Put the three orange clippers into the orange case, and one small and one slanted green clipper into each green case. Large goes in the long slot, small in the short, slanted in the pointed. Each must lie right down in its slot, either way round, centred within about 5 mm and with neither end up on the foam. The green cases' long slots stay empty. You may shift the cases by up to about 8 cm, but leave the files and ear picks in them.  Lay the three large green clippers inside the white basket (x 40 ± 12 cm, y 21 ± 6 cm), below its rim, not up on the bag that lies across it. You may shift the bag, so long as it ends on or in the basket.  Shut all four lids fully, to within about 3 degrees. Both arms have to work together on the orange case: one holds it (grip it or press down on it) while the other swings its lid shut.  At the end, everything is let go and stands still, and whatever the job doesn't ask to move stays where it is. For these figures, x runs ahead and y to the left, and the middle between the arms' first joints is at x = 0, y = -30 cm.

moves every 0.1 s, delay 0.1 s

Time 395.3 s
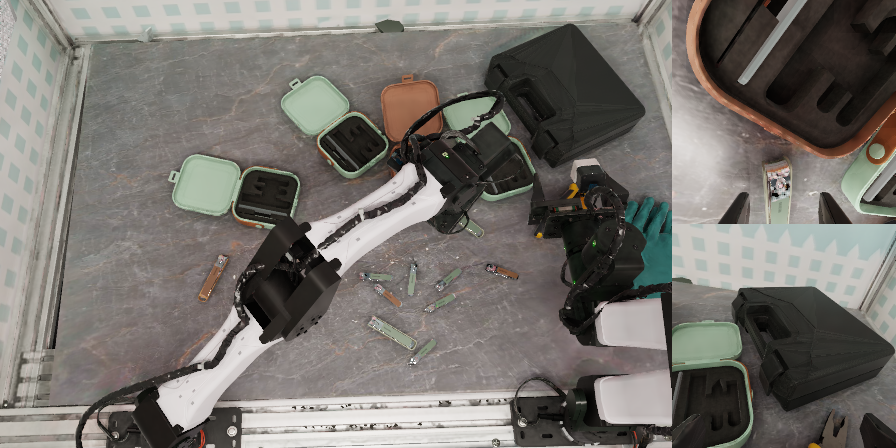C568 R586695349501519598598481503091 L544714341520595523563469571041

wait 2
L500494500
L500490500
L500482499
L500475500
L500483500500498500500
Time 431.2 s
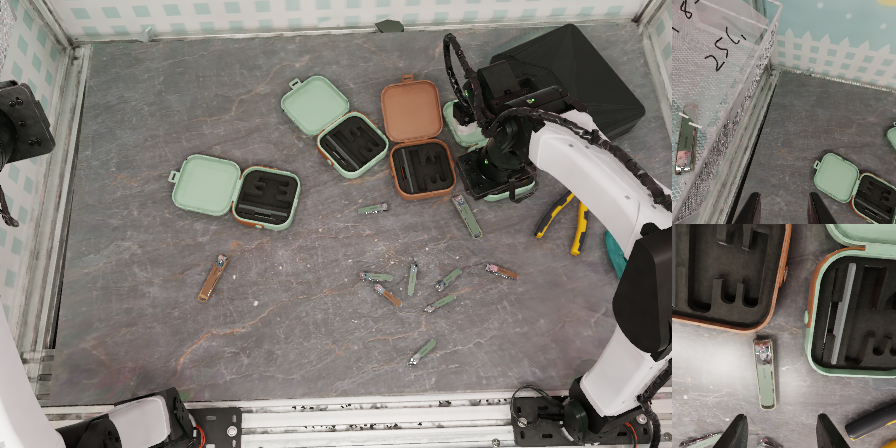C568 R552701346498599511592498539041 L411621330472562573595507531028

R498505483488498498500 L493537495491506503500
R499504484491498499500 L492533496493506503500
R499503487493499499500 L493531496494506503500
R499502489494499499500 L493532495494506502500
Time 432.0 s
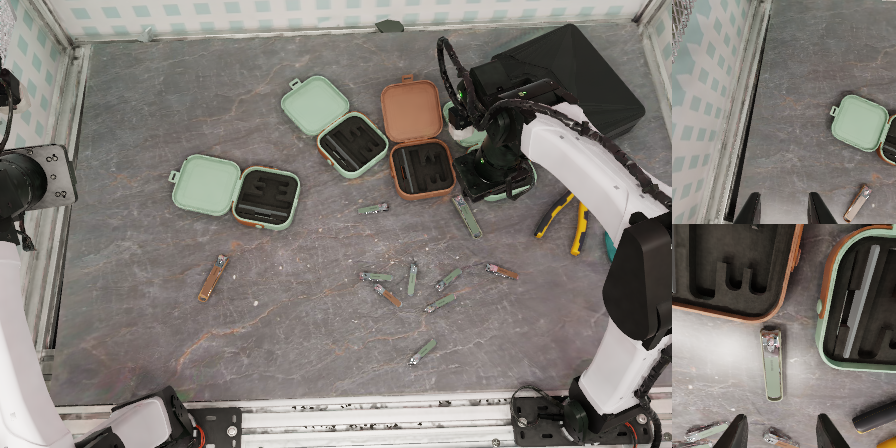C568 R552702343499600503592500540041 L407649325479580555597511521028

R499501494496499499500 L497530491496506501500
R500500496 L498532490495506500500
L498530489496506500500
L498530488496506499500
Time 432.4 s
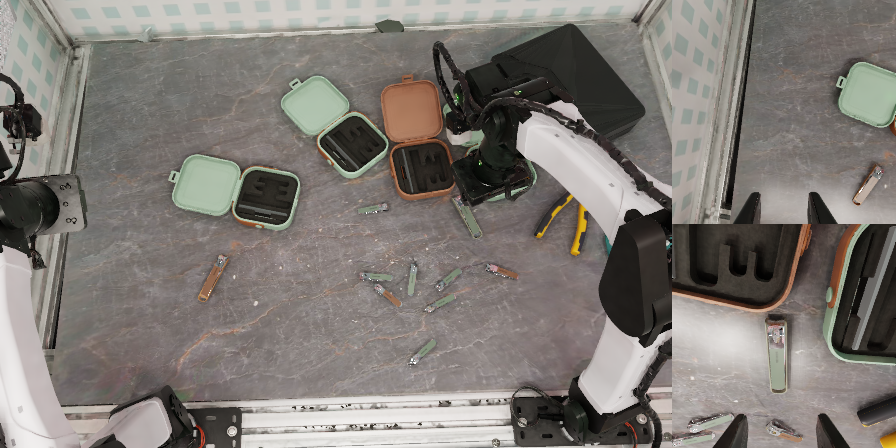C568 R551703341500600499591501541041 L407662320483586548598510516028

L499531487496506499500
L500528488497506499500
L502529487497506498500
L502531485497506498500
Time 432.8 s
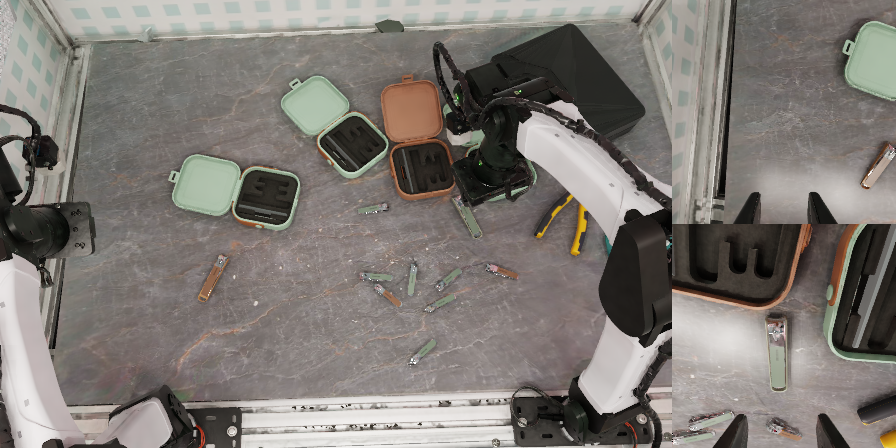C568 R552703341500600499591501541041 L407673315487590541599508513028

L502528486497505498500
L504528485497505498500
L504526487498506498500
L505526487498505497500
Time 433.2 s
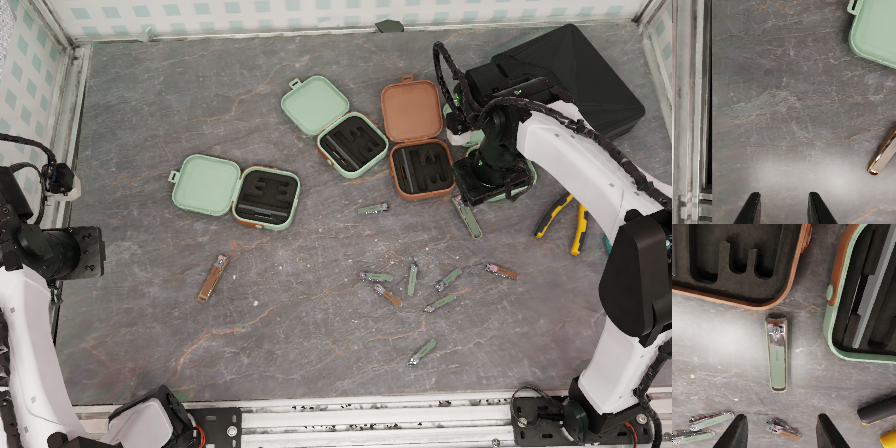C568 R552703341500600499591501541041 L408683310492593535599505509028

L503517492499504498500
L502514496501504499500
L502513497502504500500
L502515496501503499500
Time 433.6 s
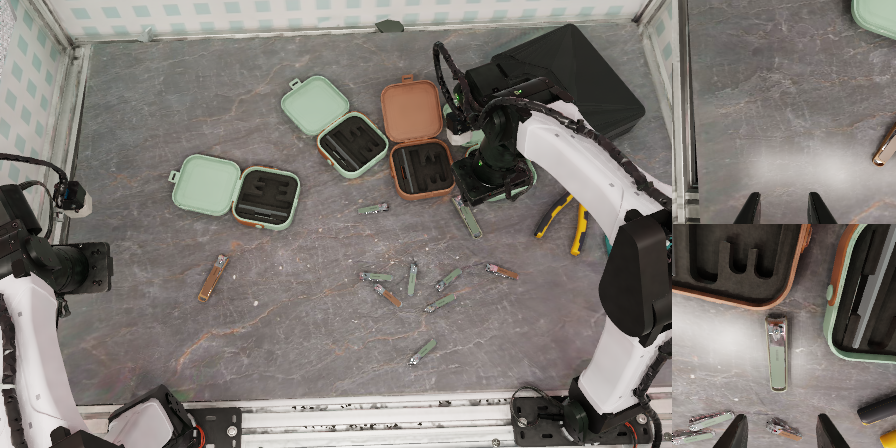C568 R552703341500600499591501541041 L408690307496595532600502507028

L502512497501503500500
L501509498
L501509498
L501506498
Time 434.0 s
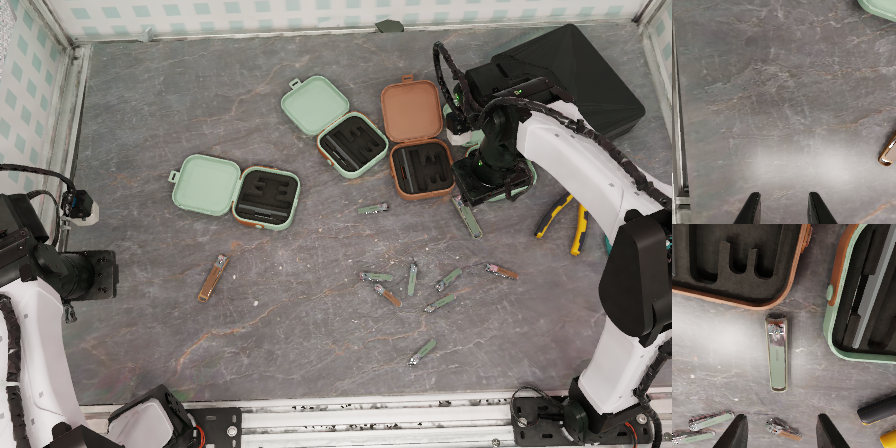C568 R552703341500600499591501541041 L409694306497595531600502506028

L501506499
L500506500
L500507499
L500505500
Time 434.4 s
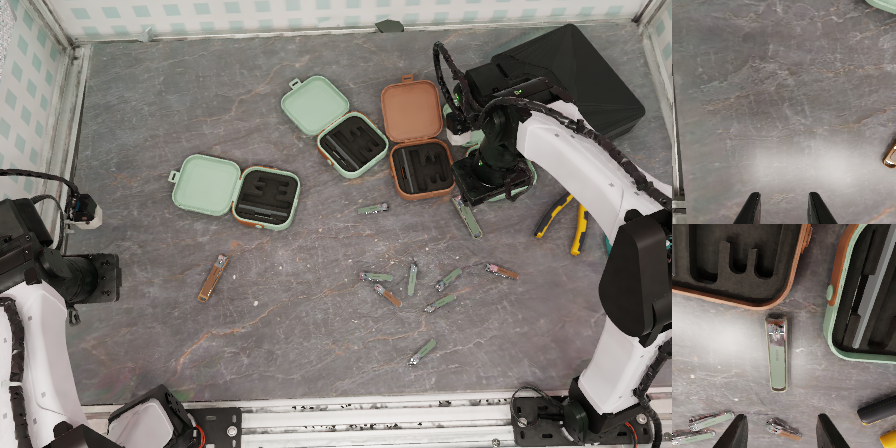C568 R552703341500600499591501541041 L409696305496595531600502506028

L500503500
hold
L501502499
L502502498
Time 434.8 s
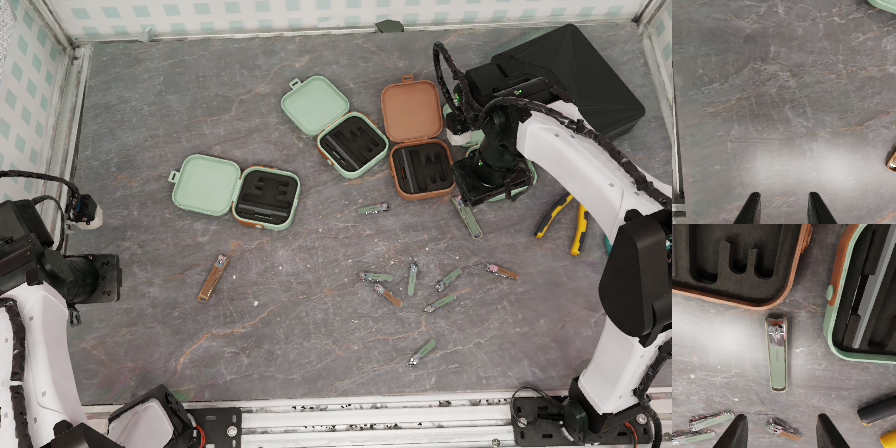C568 R552703341500600499591501541041 L409697306496595532600502506028

L502501498
hold
hold
hold
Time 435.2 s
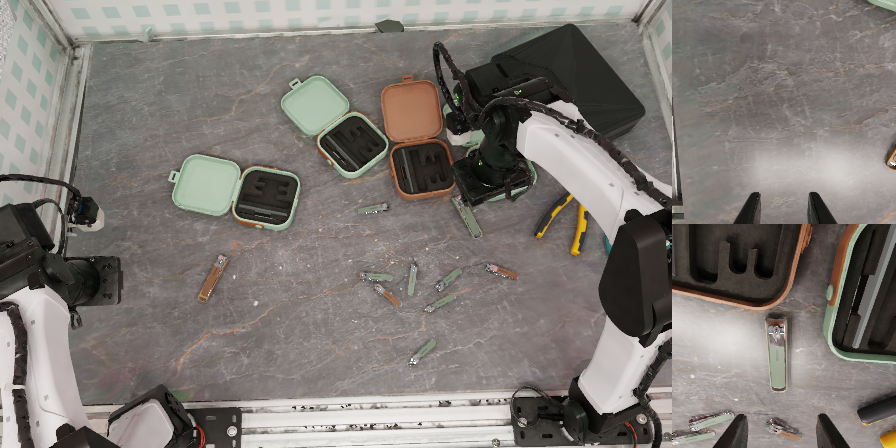C568 R552703341500600499591501541041 L409697305497595532600502504028

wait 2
R500505501
R499509501
R498520500500499501500
R498529499
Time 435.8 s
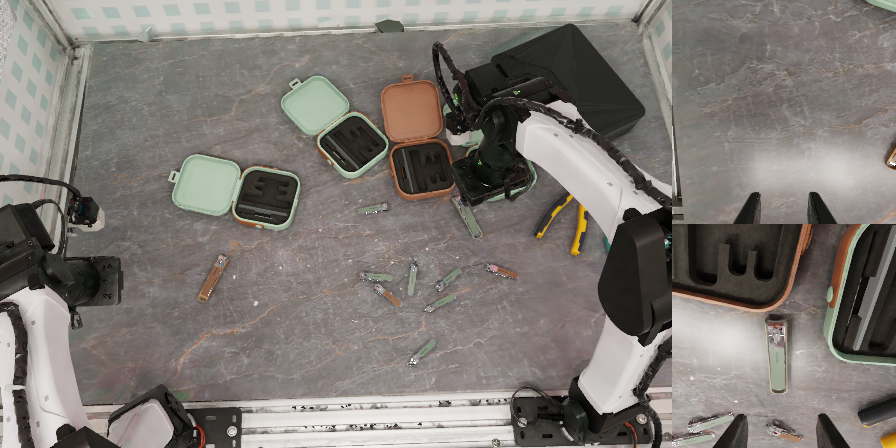C568 R551703342500600499591501541040 L409697305497594533600502504028

R499528497
R498526498
R497522499
R497521498
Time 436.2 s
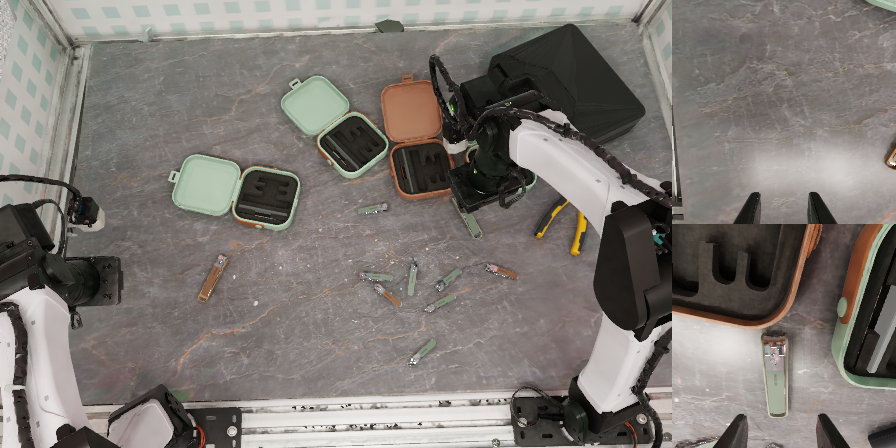C568 R551710342500600499591501541040 L409697305497594533600502504028

R498517497499499502500
R498516497
R498514496
R499515495
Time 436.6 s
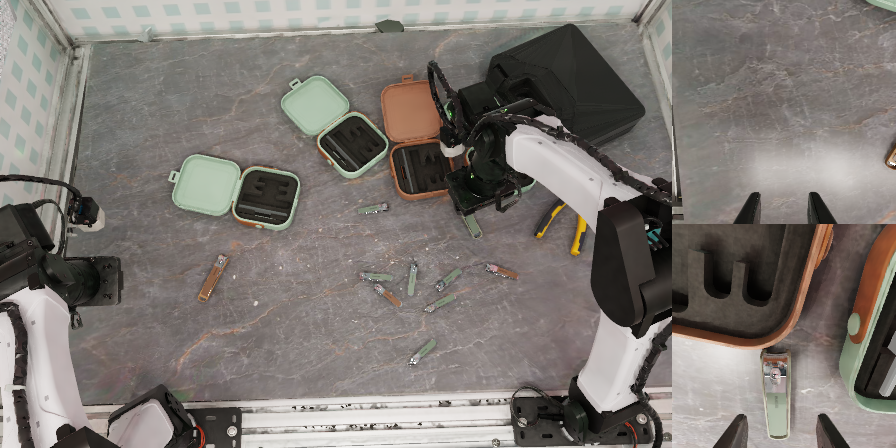C568 R551714342499600499591501541040 L409697305497594533600502504028

R500516494
R500513495
R500512495
R500512495
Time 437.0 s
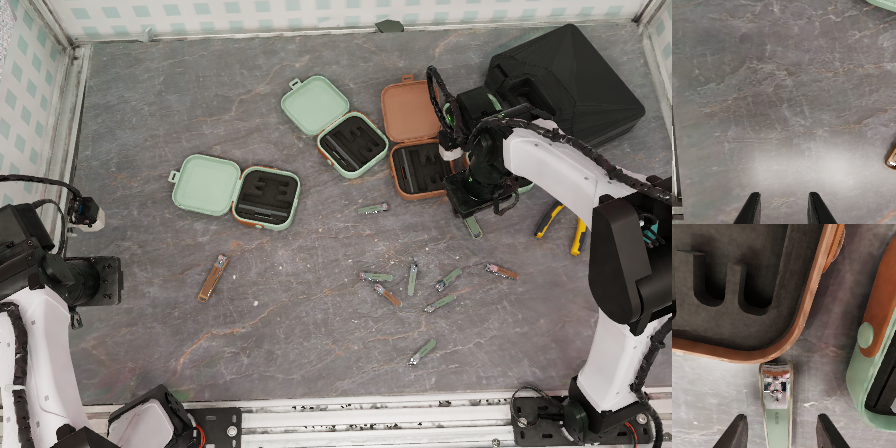C568 R551717342498600500591502541040 L409697305497594533600502504028

R501511494
R501509493
R501507493
R501506493
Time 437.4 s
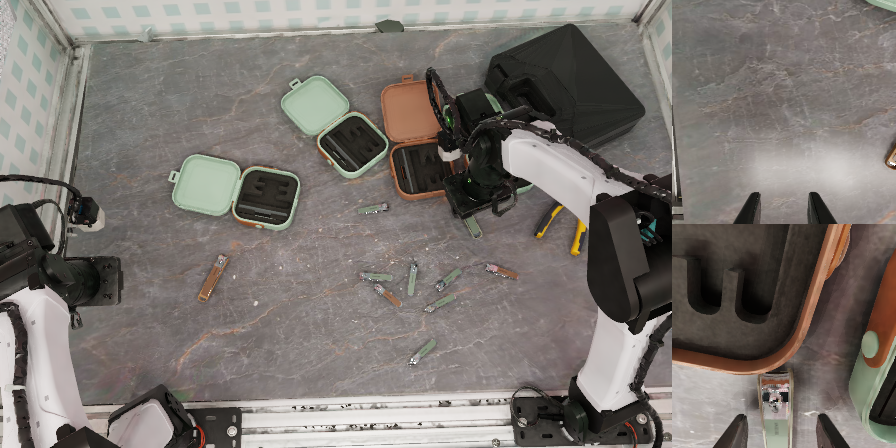C568 R550718343498600500591502541040 L409697305497594533600502504028

R501506493
R501506493
R501505494
R500503497
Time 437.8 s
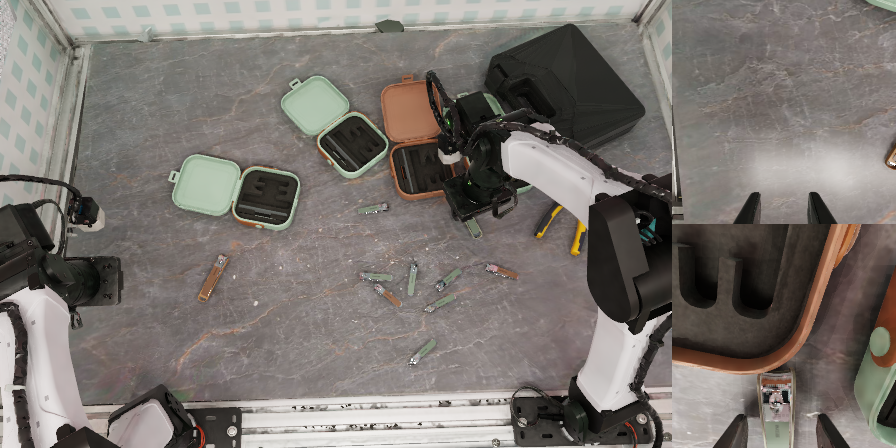C568 R551719342498600499591502542040 L409697305497594533600502504028

hold
hold
hold
hold
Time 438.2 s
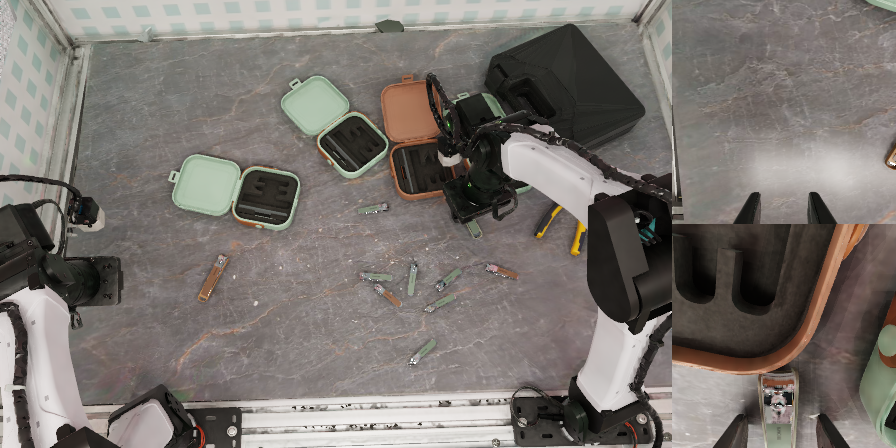C568 R551720341498600498591503542040 L409697305497594533600502504028

hold
R500500500500500499470
R500499500500500499470
R500500500500500499484
R500499500500500499493
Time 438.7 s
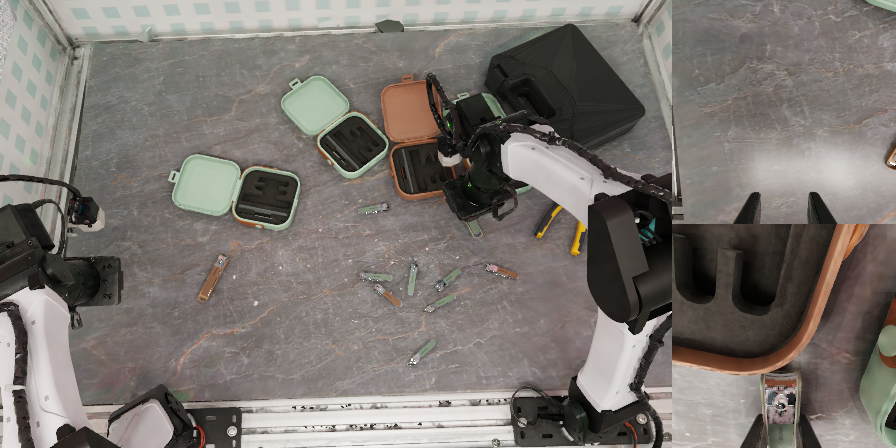C568 R551720341498600498591503542018 L409697305497594533600502504028

R500499500500500500493
R500499500500500500493
R500494500
R500488500
R500473501
R500458501
R494451502
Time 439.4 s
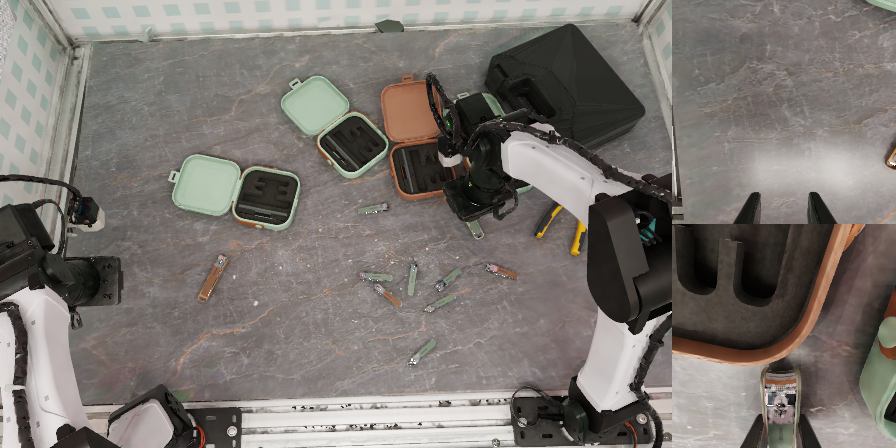C568 R551718341498600497591503542018 L409697305497594533600502504028

R490451499
R478463493
R468474489
R470482489
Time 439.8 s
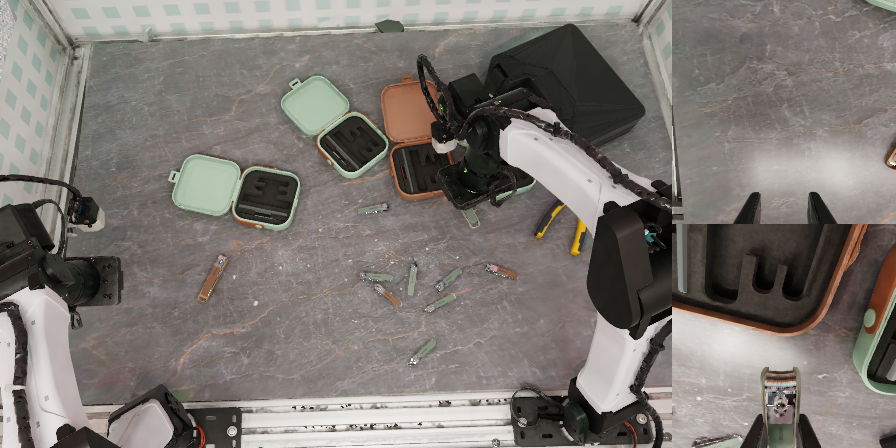C568 R545709341498600498590503544018 L409697305497594533600502504028

R468486491501503500490
R466490493501505500490
R461492494501505500490
R472495495500505500490
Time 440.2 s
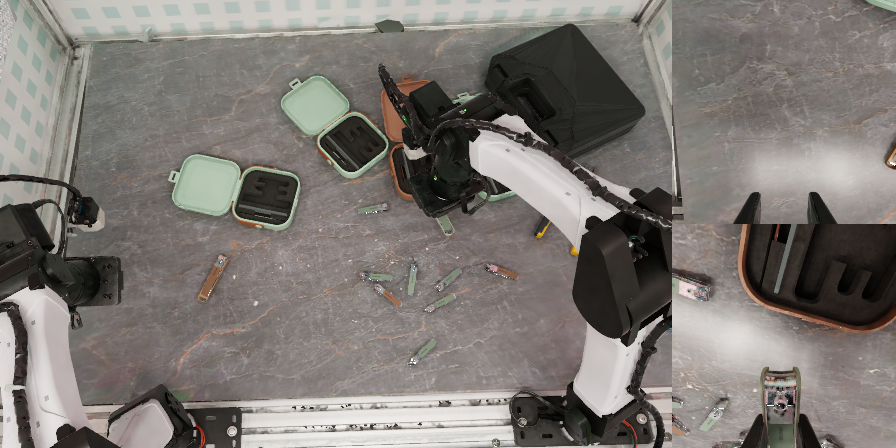C568 R533706337498600498589503545017 L409697305497594533600502504028

R473496495500505500490
R471495495500505500490
R463494495501505500490
R471495495501504500490
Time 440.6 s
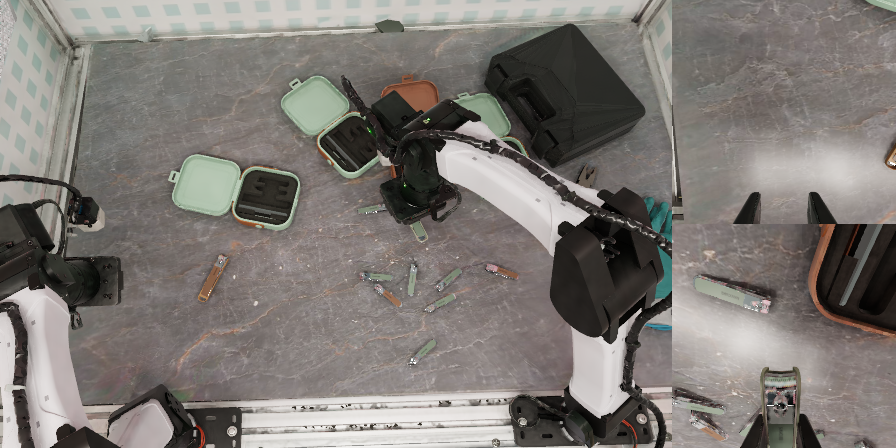C568 R525706334498600498590503544017 L409697305497594533600502504028

R471497494500504500490
R471498495500505499490
R463499495500505500490
R473499495501504500490
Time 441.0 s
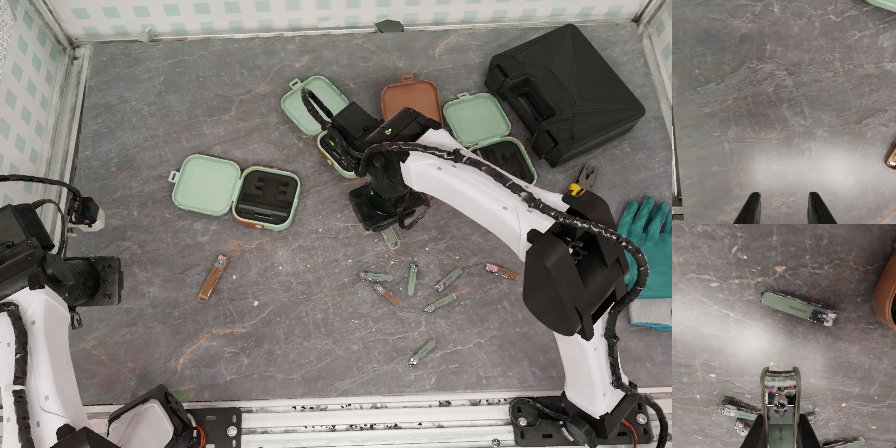C568 R512706331498600498590503544017 L409697305497594533600502504028

R473502493500504499490
R473504494500505499490
R469505497501505500490
R473511496501504500490
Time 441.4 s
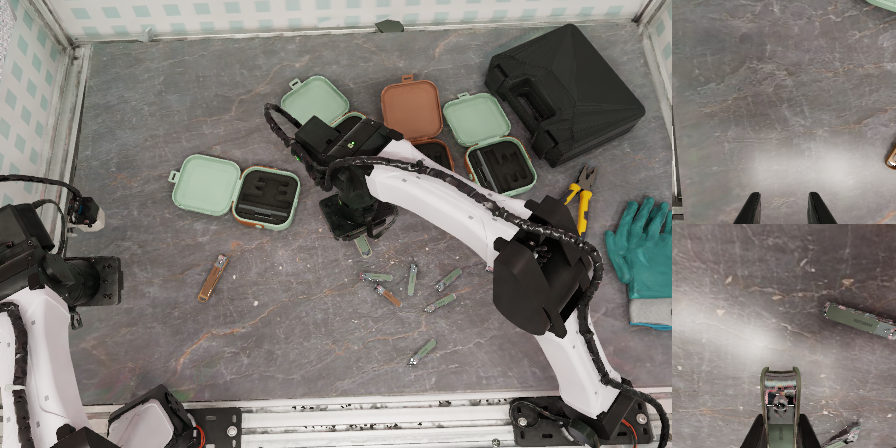C568 R501708328498600498590503544017 L409697305497594533600502504028

R480512496500503499490
R488508501501504500490
R494508504501504500490
R498507505502503501490
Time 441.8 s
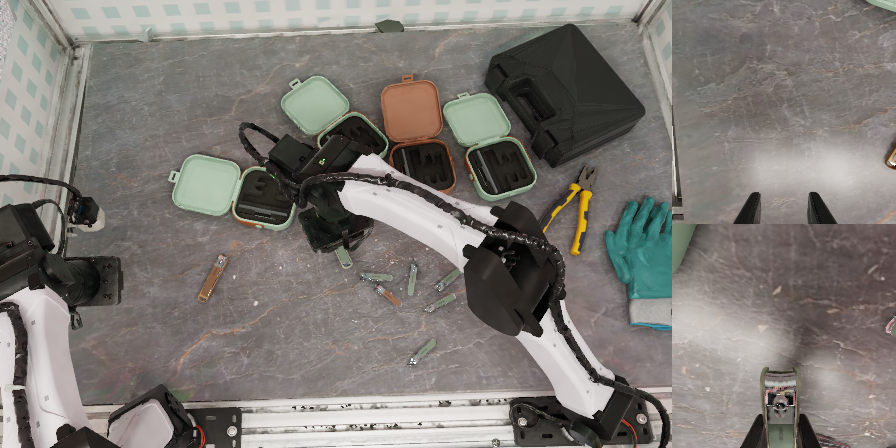C568 R495713325499600497590502543017 L409697305497594533600502504028

R498508505502502501490
R499511504
R500510504
R500511504
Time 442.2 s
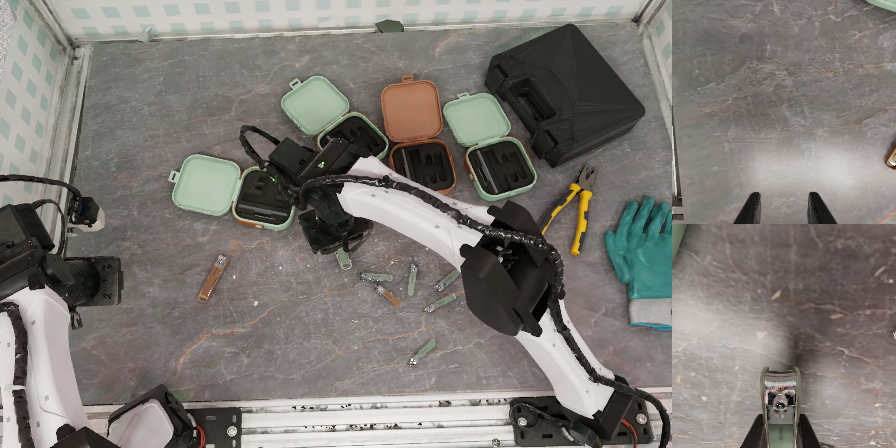C568 R495715325499600497590502543017 L409697305497594533600502504028

R500511504
R500511503
R500510504
R501507503
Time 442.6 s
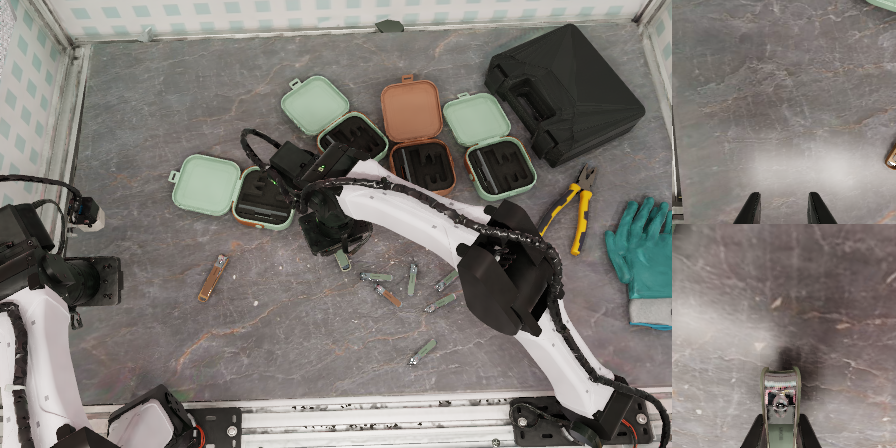C568 R494718326499600497590503543017 L409697305497594533600502504028

R500505503
R501503503
R501503503
R501503503
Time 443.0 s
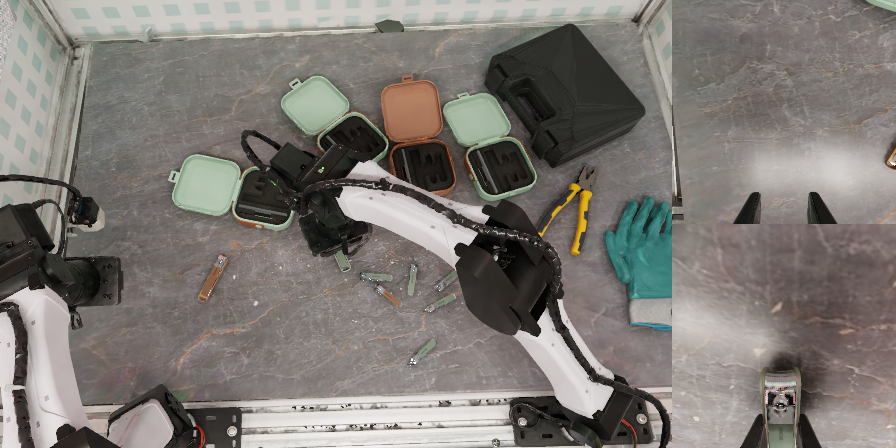C568 R494719326498600497590503542017 L409697305497594533600502504028

R501503502
R502503502
R502502502
R502501502
R501500502
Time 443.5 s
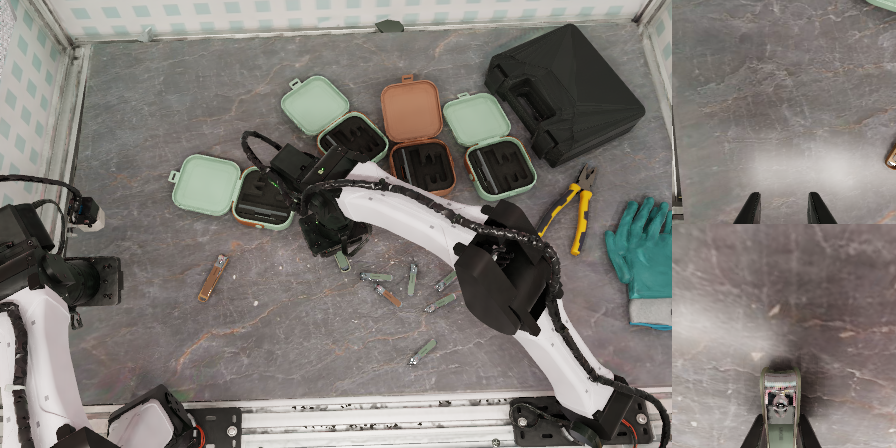C568 R494719326498600497591502542017 L409697305497594533600502504028

hold
hold
hold
R501500501500501500514
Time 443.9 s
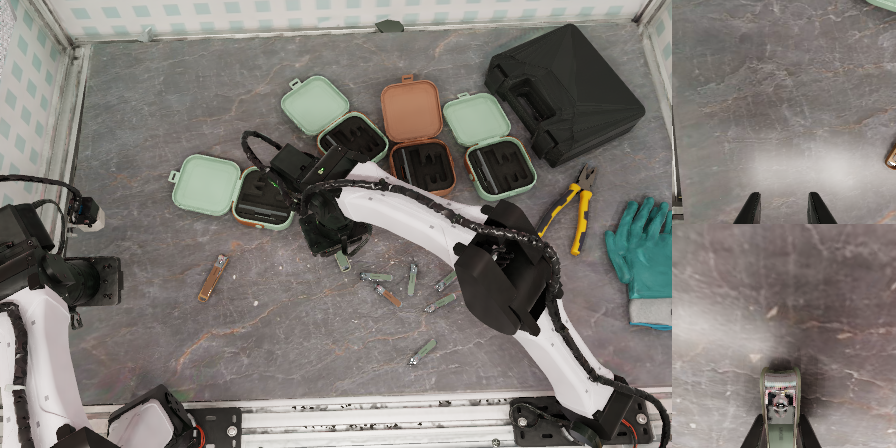C568 R494719326499600498591502541017 L409697305497594533600502504028

R501499501500501499511
R501499501500501499508
hold
R499492502 L506500502499499499504
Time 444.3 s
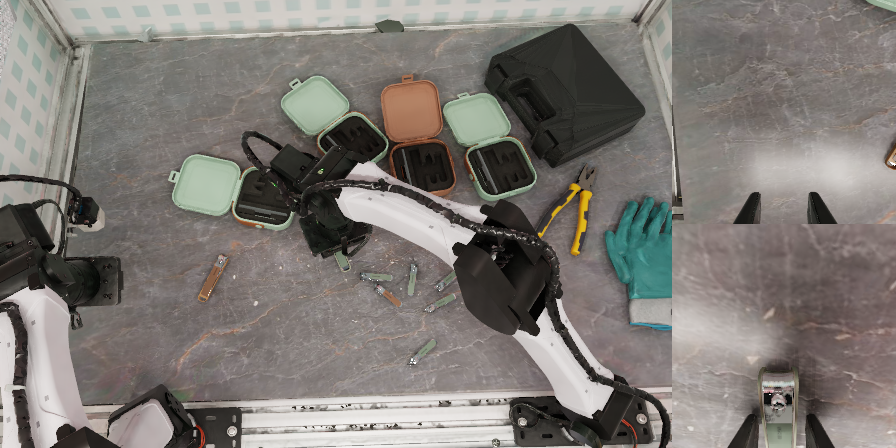C568 R495720326499600498591502541028 L409697305497594533600502504028

R498486502 L513501504497497499500
R498475501 L526502507496495498506
R500468499 L536502510495493498500
R502466498 L535502510495491498500
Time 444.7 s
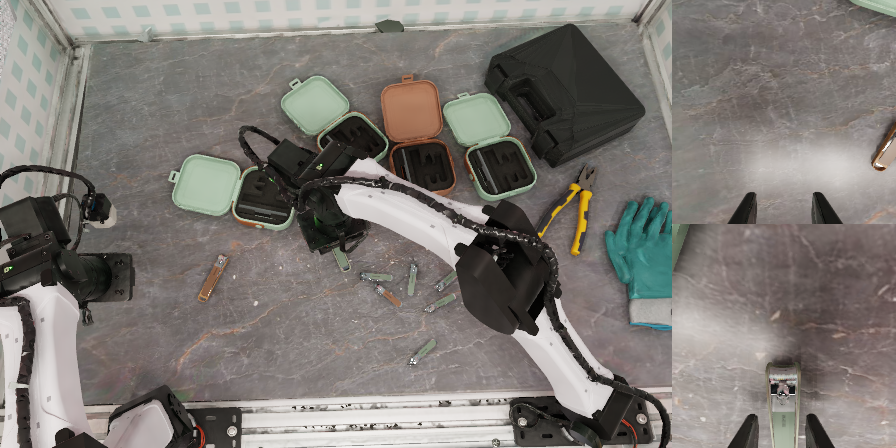C568 R493716327498600499591502541028 L415697307497595530600502503034

R507466497 L535503511494489498500
R512466495499501499500 L534502512494487498500
R515464494 L536500515495487499500
R512467495 L526498512498488500500
